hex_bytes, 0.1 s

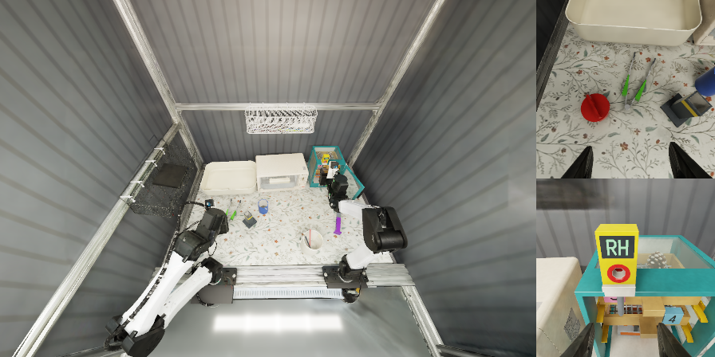R 327 668 604, 2 13 99, 100 -2 -2, 54. L -237 674 306, -11 71 69, 99 -1 17, 60. Camera 882, -1 77 63, 100 1 0

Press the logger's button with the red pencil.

8068017D9800800800681800800800800800800599
